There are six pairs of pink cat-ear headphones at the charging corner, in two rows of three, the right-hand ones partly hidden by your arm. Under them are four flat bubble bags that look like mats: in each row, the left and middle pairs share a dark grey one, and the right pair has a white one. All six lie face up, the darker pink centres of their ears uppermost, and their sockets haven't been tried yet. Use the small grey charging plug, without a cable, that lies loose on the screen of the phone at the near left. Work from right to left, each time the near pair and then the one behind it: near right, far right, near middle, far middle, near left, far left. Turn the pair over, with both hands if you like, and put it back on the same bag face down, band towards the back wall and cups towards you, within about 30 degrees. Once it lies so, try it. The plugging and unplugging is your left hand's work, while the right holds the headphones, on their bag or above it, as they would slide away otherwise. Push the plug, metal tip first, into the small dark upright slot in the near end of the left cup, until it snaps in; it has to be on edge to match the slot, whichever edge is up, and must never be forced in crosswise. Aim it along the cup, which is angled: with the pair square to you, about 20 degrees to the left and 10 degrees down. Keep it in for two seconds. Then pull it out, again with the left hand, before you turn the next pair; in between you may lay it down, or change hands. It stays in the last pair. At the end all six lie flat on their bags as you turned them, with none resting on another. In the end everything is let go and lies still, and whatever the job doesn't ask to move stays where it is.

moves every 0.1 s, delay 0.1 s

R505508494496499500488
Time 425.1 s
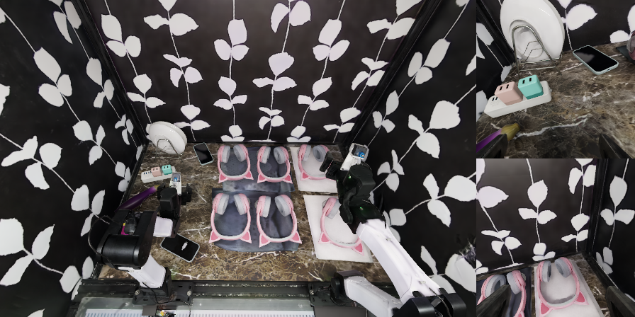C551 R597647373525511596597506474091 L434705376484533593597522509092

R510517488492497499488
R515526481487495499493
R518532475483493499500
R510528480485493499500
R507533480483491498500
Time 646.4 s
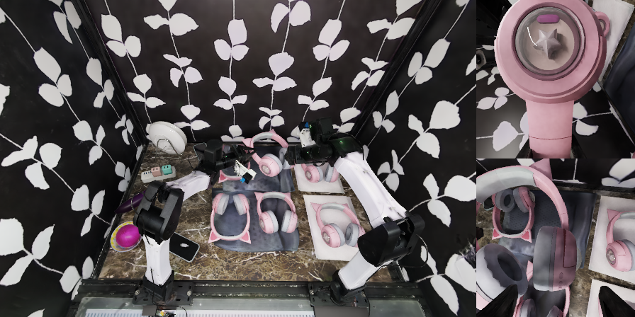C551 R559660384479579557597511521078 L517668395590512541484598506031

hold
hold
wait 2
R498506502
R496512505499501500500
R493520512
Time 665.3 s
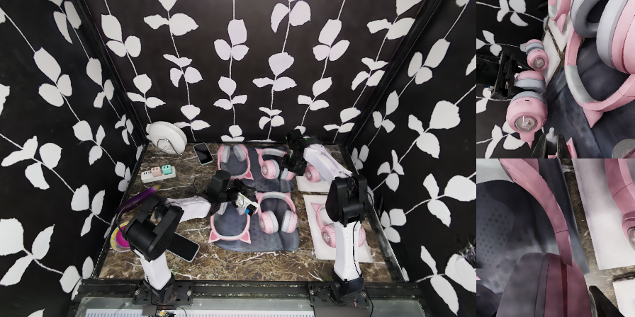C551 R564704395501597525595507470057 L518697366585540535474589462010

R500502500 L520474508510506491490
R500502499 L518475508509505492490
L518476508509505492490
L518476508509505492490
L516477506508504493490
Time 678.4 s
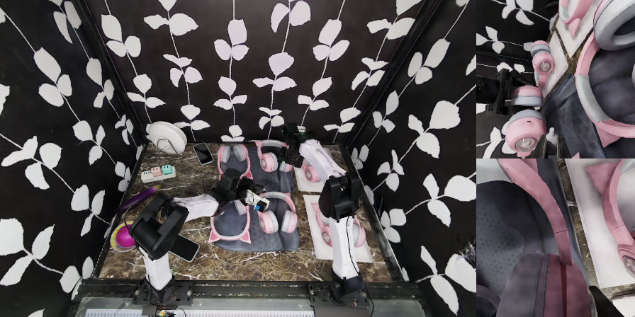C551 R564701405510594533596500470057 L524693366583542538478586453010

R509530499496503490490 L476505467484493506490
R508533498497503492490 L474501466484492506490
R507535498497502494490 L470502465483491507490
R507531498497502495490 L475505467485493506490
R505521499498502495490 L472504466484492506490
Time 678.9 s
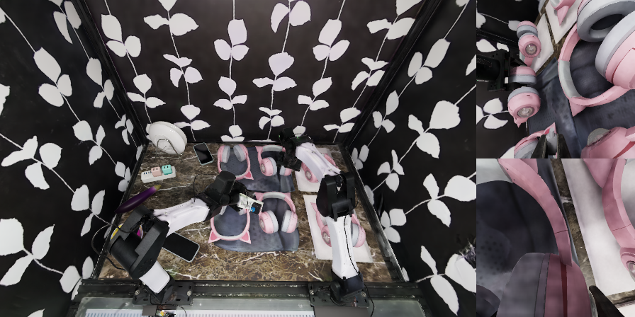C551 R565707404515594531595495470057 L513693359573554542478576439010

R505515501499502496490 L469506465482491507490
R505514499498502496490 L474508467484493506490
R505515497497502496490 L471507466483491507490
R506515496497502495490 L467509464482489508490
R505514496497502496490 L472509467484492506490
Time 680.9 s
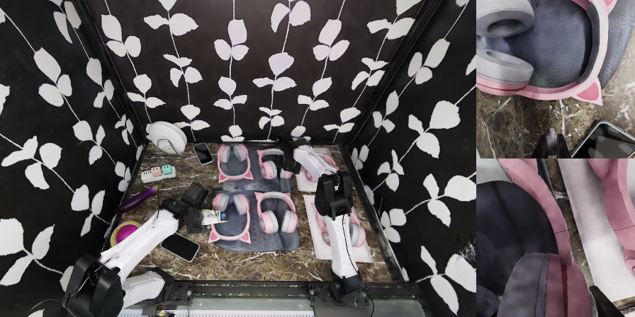C551 R567712404519594529594491468057 L466701331520594526508525404010

L472516464484490505490
L470516463483489506490
L475513466485491505490
L474515465484491505490
L475516464484491505490
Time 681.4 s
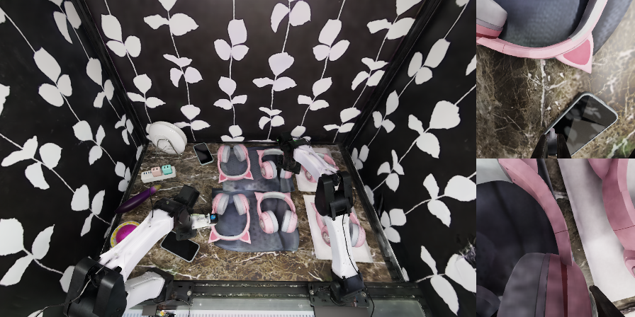C551 R567712404519594529594491468057 L454705324507599514523512403010

L480514468486493504490
L489519472489496502490
L495522476491498500490
L497525478492498500490
L499522484494499499490
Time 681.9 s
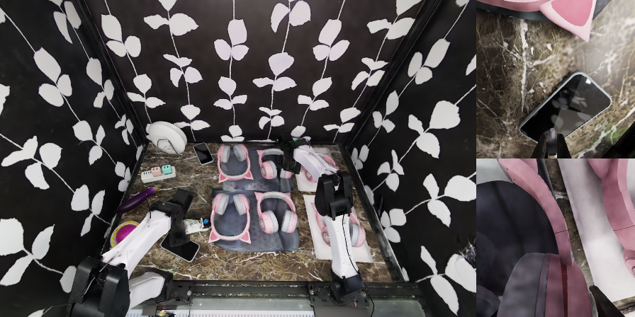C551 R567712404519594529594491468057 L447710319500600505530504405010

L503515488496500498490
L504513489497500497490
L505512489497500497490
L505514488496501497490
L505514488496501497490
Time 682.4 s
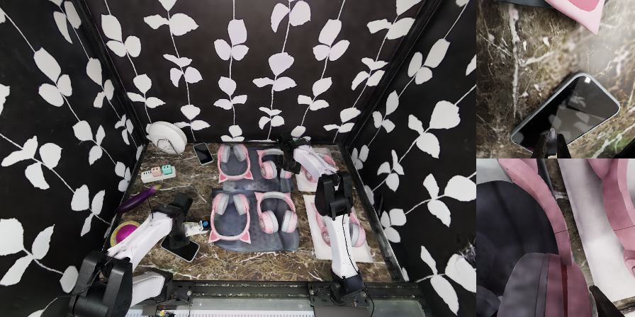C551 R567712404519594529594491468057 L446715318499600504531504405010

L505514487496501497490
L505513488496501497490
L505510488496501497490
L505507488496501497490
L505505487497501497490
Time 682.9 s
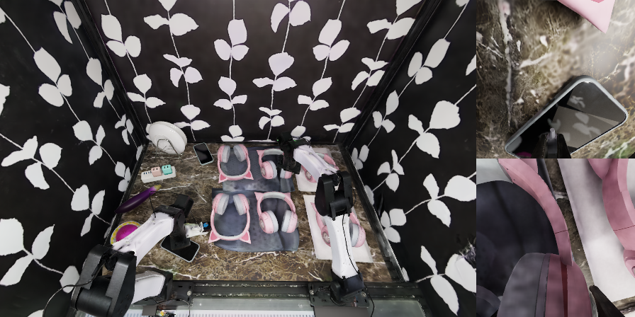C551 R567712404519594529594491468058 L446718319499600504532504405010

L505505486496501497490
L505505485496501497490
L505504485496501497490
L505503487496501497490
L505500492498501497490
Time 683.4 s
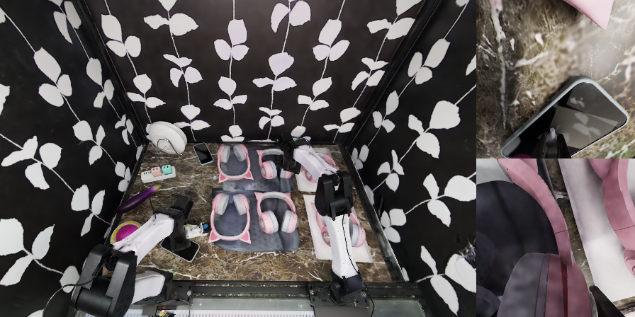C551 R567712404519594529594491468058 L446720317500600502532502405010

L505499494
L503500495
L502500497
hold
hold
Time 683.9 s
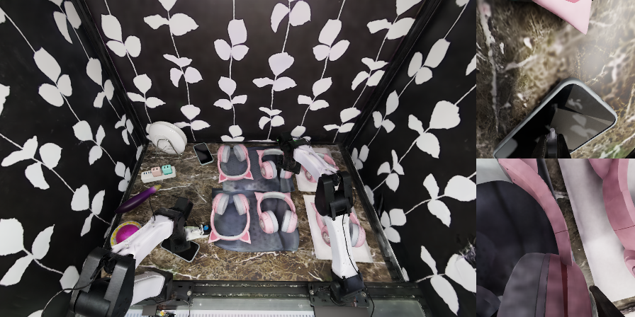C551 R567712404519594529594491468058 L447719316502600501531500405010

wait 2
R500504501 L500503500
R500508500 L500506500
R500512500 L500509501
R500515500 L500510502
R500513502 L500507504
R499511503 L500504505
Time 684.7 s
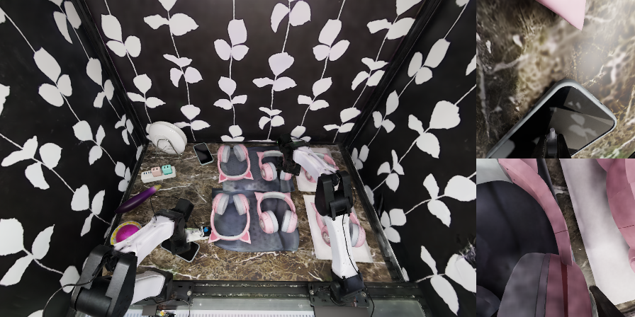C551 R567715403519594528594490468058 L447721314502600499531499405010

R499509503 L500502505
R499507502 L500502504
R500506502501500500514 L500502503501499500518
R500505501500500500512 L500502503501499500518
R500505501500500500511 L500501502500500500515
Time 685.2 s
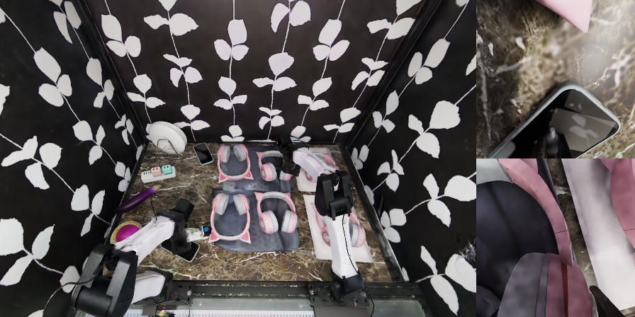C551 R566716404519594530594491468069 L447722315502600500531500405026

R500506499
R500506499
R500506498
R499497495 L499487501
R497488492 L499474501
R495475488 L502456505501498501500
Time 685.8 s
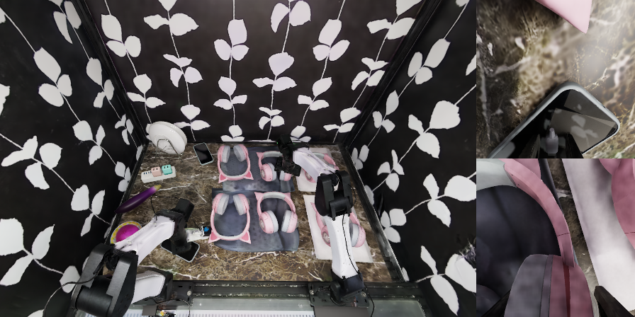C551 R566716404518594530594492468069 L447720315502600499531499405027

R493463484 L506442509502496501500
R492455483 L513453516500489501500
R494451486 L518469519498483502500
R499462488 L513487513496483503500
R503476491 L515492518497480503540
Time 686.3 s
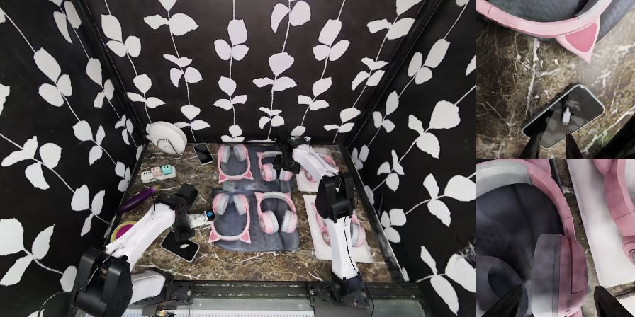C551 R563706401517594531595492470069 L453706322503600503539502408027

R505489491498502498500 L517489525500478503540
R504494494498502498500 L516489525502481502533
R504493495 L517489528503480503513
R503493496 L518489530503478503506
R503493497 L516489527503482503500
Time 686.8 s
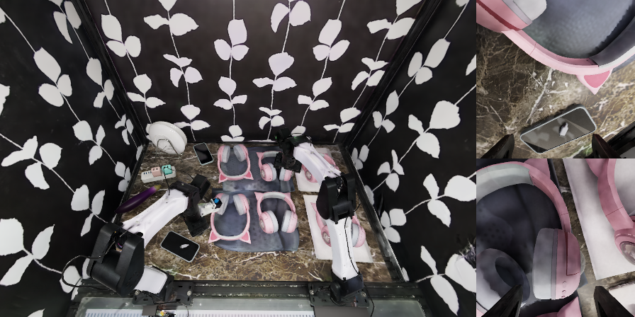C551 R563703399518594529595492469069 L462704331501600501560500420078

R503493498 L517489529503480503500
R502495499 L518489530502478503500
R502496500 L515490527502482503500
R501497500 L516491528502480503500
R501498501 L516490526502479504500
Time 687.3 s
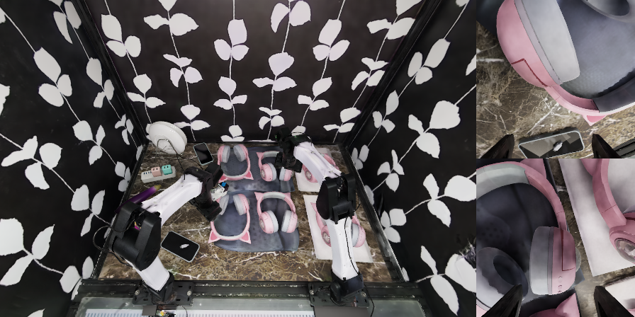C551 R563701399519594529594490468069 L471702342501600502576500436078

L514490524502482504500
L513491523502483504500
L509492519501484504500
L509492520501485504500
L507493516501488504500
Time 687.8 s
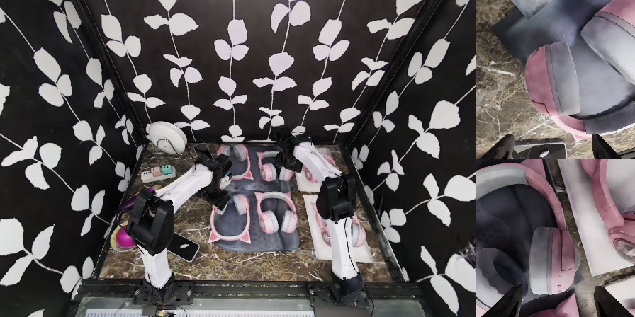C551 R564701399520594529594490468069 L479699351500600503587501451078

L505494512501489505500
L503495510501491505500
L502495510501492504500
L501495510501493504500
L501495509501494504500
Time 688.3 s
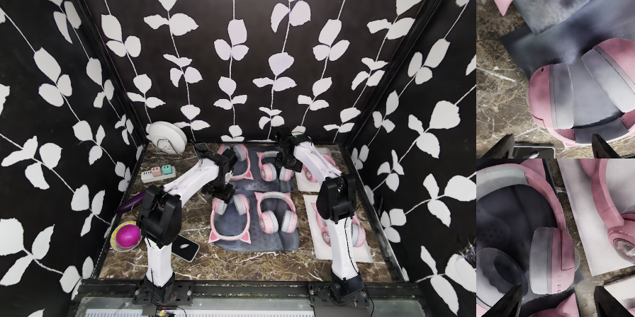C551 R564701399519594529594490468069 L483698355499600503593502462078

L501495510501495504500
L501496509501495504500
L500497507501496504500
L498497504501498504500
L497497502501499504500
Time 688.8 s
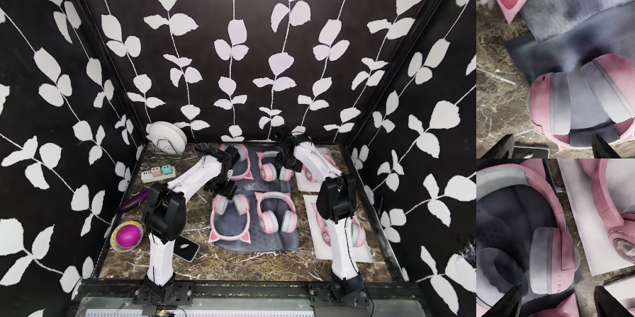C551 R564701399519594529594490468069 L485698358498600502595502468078

L496497503501500504500
L497497504502500504500
L497497504502500503500
L497498503502500503500
L497499502
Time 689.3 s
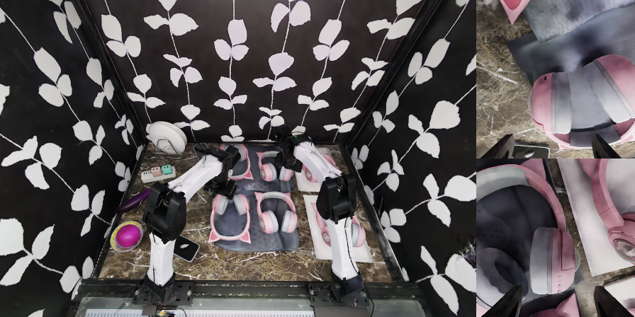C551 R564701399519594529594490468069 L484697358496600503595505468078

L498499501
hold
hold
hold
hold
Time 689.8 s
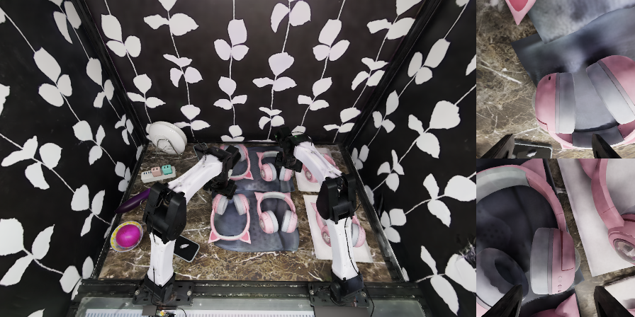C551 R564701399519594529594491468069 L484697359495600504595506468078

L500508500499501500500
L499516500499502500500
L498529501
L497537500
L497532501
L497527505
L497523507502502498500
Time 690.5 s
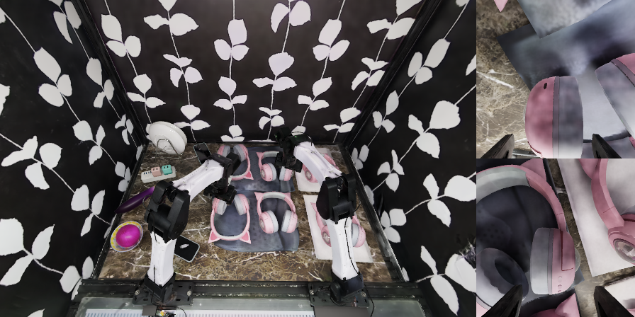C551 R564701399519594529594491468069 L483707357493600502594507467078

L496522506
L495522504
L496519504
L497516503
L497515503
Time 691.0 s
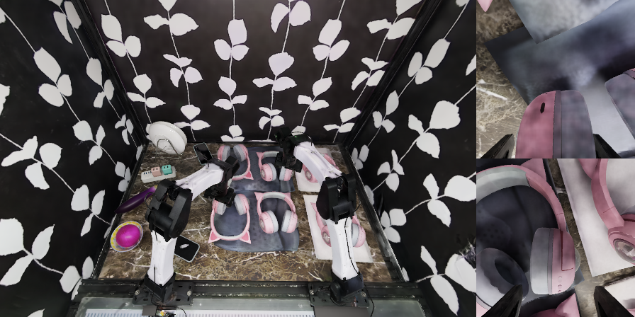C551 R564701399519594529594491468069 L483713358494600503594506466078

L496515501
L496515501
L495514500
L496510501499500499491
L496508500499500500491
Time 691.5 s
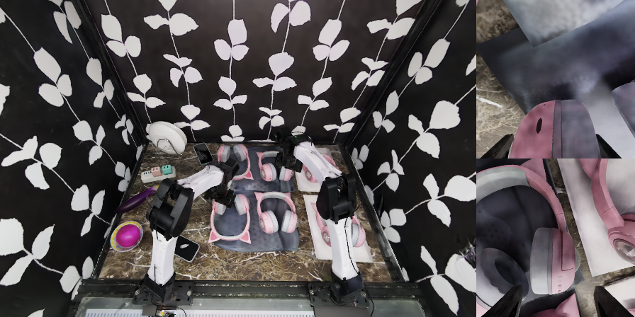C551 R564701399519594529594491468069 L483716359494600503594506466076

L496507500499501500494
L497505500
L497505500
L497504499
L497504498
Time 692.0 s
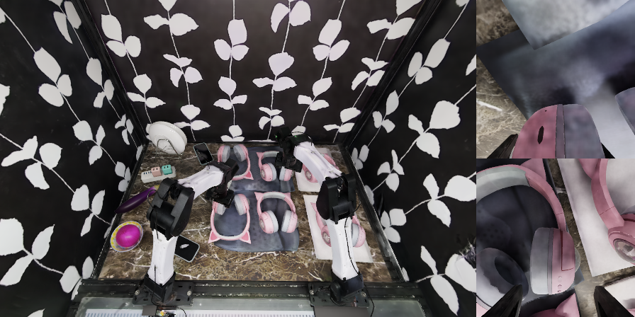C551 R564701399519594529594490468069 L482717359495600503594506466069

L499502499
hold
hold
hold
L501500499500500499460
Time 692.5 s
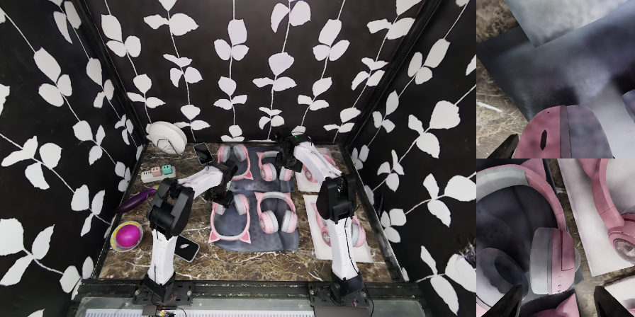C551 R564701399519594529594490468069 L482718359494600503594506465069

L500500499500500499460
L500500500500499500460
L500500499500499500460
L500499499500499500460
L501499499500499500460
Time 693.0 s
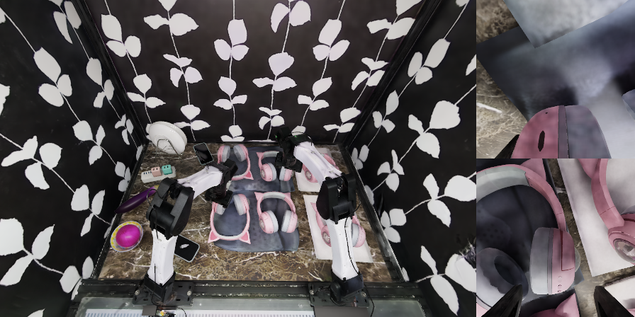C551 R564701399519594529594490468069 L482718359495600503594506465058

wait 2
R500485500 L500484500
R500470500 L500469500
R494453495499500505500 L500450500504502500490
R490450488497501508500 L502434501508505499490
R482471473491502514500 L502434502516510497490
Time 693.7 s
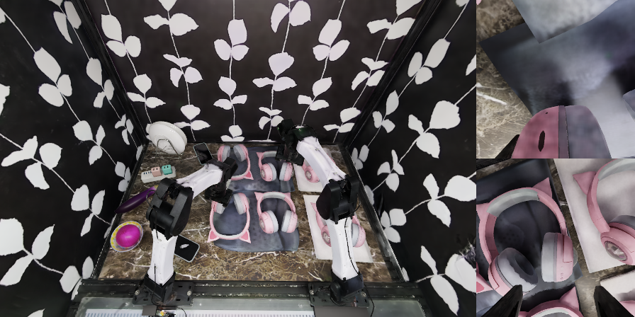C551 R562687401516592536595496468069 L481714359494600501594507466058

R477493462485503518500 L504438502521515497490
R481513466483503514500 L504456502518513497490
R476503466486503518510 L504466503518514498490
R471488466490504522510 L505471507521515498490
R476487472493503518506 L505474507518513498490
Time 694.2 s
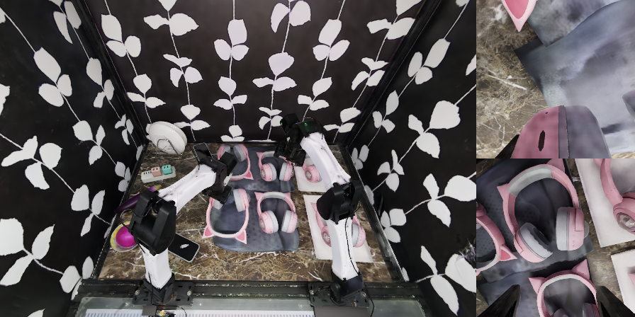C551 R556682392499597525593510465075 L481700356497598518589511456058

R472482473493504520500 L508465510522514497490
R469483472491504522500 L510460514526515495490
R475491477491504517500 L508466512522513496490
R472489473489503519500 L509463512524514496490
R469486470488504521500 L511460515526515495490
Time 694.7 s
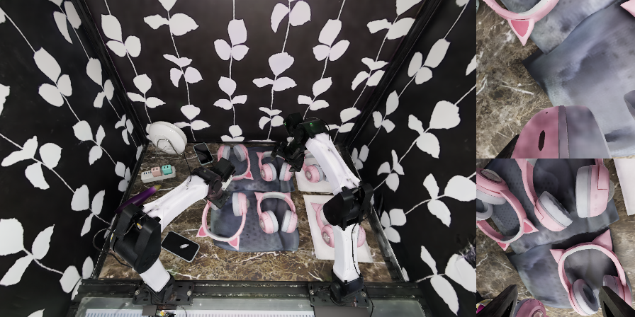C551 R547677383479596519587527460078 L480695355501594534582518446058

R475488474489503517500 L510465513522512496490
R473484472488503519500 L511460514524514495490
R469482470487503521500 L512456516527515494490
R475487474488502517500 L511462513524512495490
R472484472487502518500 L512457513526513495490
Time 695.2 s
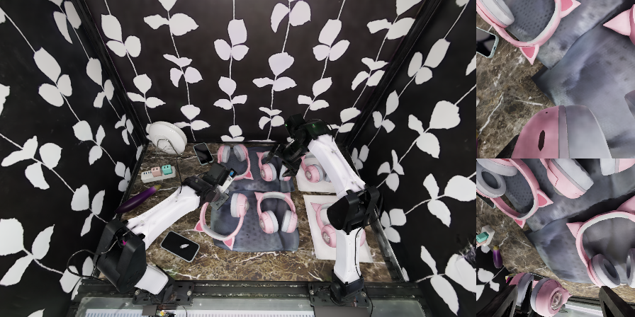C551 R539673374460591509579539452078 L480690355510586550574527438058

R469482471485502520500 L514453515528515494490
R475486475487501516500 L512459514524512494490
R472483473486501518500 L512454514526513494490
R470481470484501519500 L514450515529515493490
R475484475486501516500 L513455513525513493490
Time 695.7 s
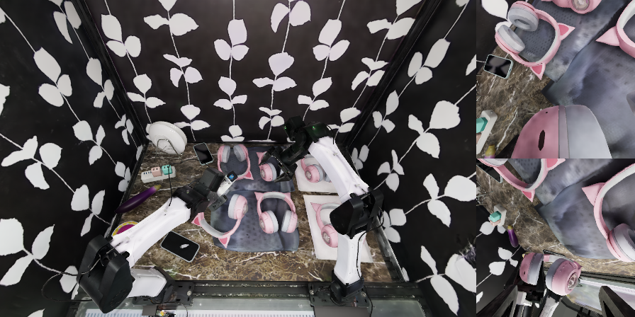C551 R530668365444583498570546445078 L481685355519576562565538434058

R472481474485501518500 L514450512527514492490
R470479473483500519500 L516445513529516491490
R475483478486500516500 L514451511525513492490
R473480476485499517500 L513447511527514492490
R472478473483499518500 L515443511530516491490
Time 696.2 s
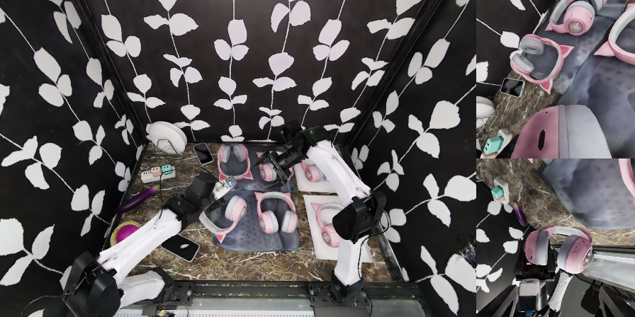C551 R521663355430570486561547436078 L481680355530563571556549433058

R470477471481499519500 L514440509533518491490
R470476471481498518500 L514435508535520490490
R478480480486499514500 L516430508537521490490
R487485490491499510500 L517428506538522490490
R493489495494500507500 L517427504538522490490
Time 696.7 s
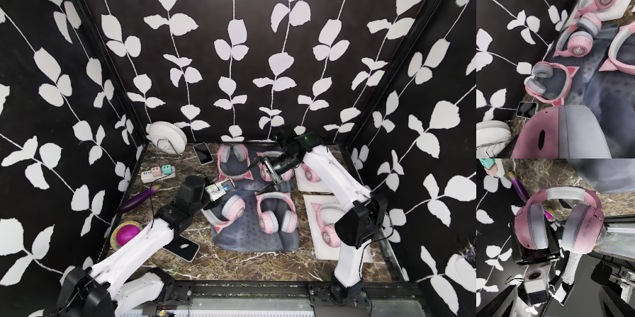C551 R512658346421555475554545429078 L482674357545545577546562436058

R495492497496500505500 L516426501539523490490
R496493497497500504500 L515424499540523491490
R497494497497499504500 L515425496540522491490
R498495498498499503500 L514431494534518492490
R499497498 L513436493532517493490
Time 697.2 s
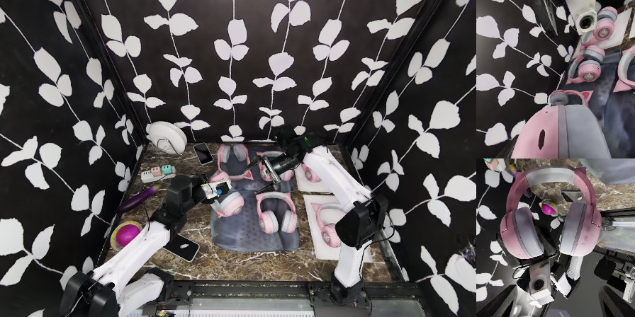C551 R511656346418551473552545427078 L484664360564522574538575446058

L510442493530515494490
L508447494528513494490
L507452493525511495490
L507453492524511495490
L505453492524510496490
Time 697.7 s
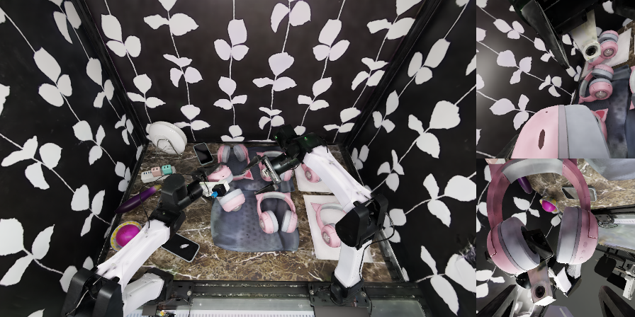C551 R511656345418550473551545427078 L487656360574505567534582455058

L504455493524510496490
L504457493523509496490
L503459492521507496490
L502462492518505497490
L501464492516503497490
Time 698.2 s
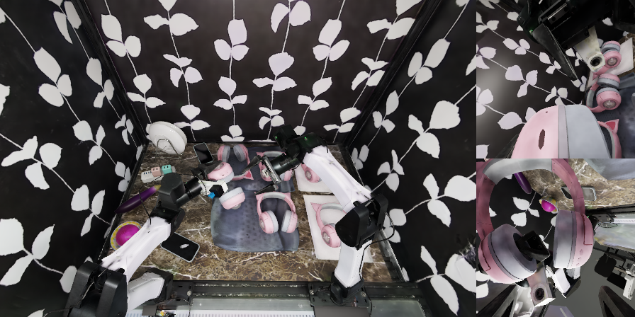C551 R511656345418550472552545427078 L488653360579498561533585460058

L500467493515502497490
L500467494514502497490
L500468494514502497490
L499470495513501497490
L499473496511501498490
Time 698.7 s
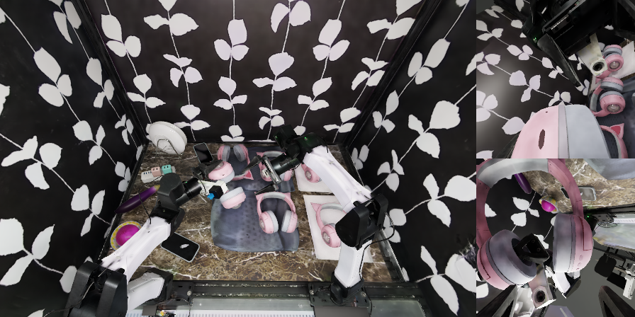C551 R511655345418550472552545427078 L488650360580495559533587463058

L499478497509500498490
L499483498506500499490
L500489499503500499490
L500496500
hold
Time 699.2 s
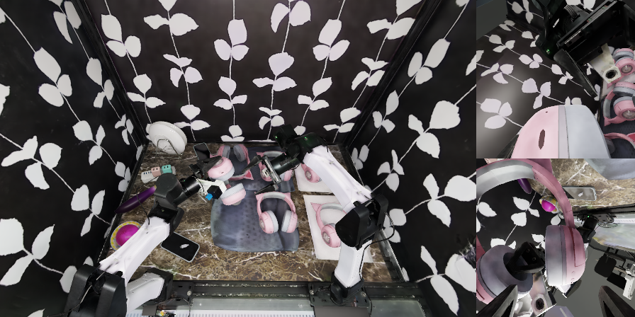C551 R511655345418550472551545427078 L488644359581488557534589471058

L500504501
L500504501
L500504501
L500504501
L500504501
L500503501
L500503501
L500503501
L500503501
L500502501
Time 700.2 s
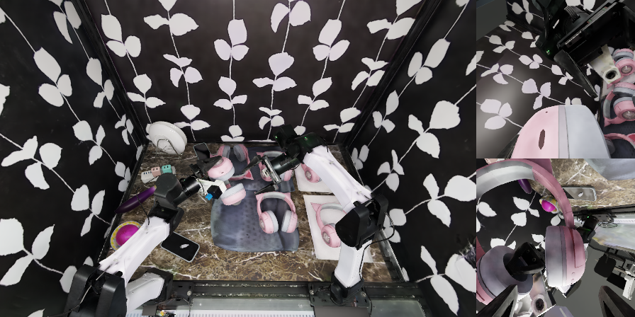C551 R511655345418550472552545427078 L488644359581488557534589471058

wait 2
R495505494502501502500
R491509488503501503500
R481515483504501504500
R473509484506501505500
R476502491507502505500
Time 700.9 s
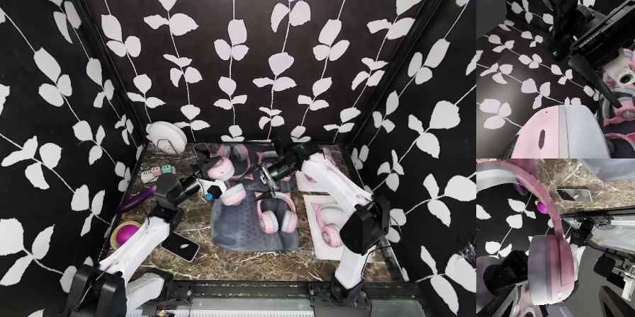C551 R507662339418550471552545428078 L488644359581488557534589470058

R478501497506503504500
R481502499504504503500
R483503497503503503500
R485503495502502503500
R490498497502502503500
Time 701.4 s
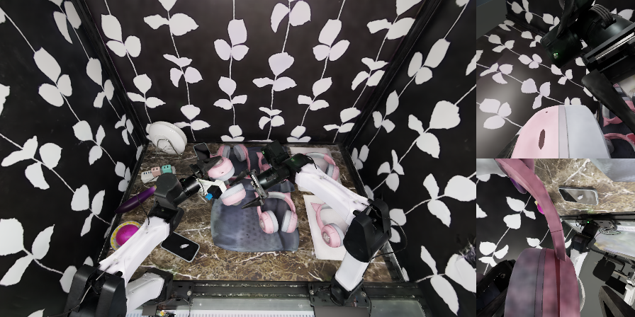C551 R500666337417549473551548429078 L488644359581488557534589470058

R492496498502502503500
R493495498502502502500
R493497496502502502500
R493498494
R493500495
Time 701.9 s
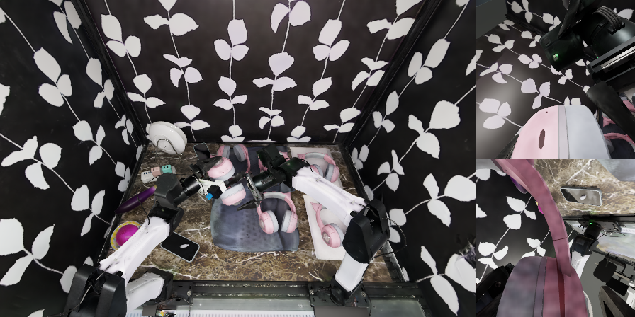C551 R496668337417549474551549429078 L488644359581488557534589470058

R493498495
R495495497502501502488
R497494498501501502488
R499494498501501502493
R499494497
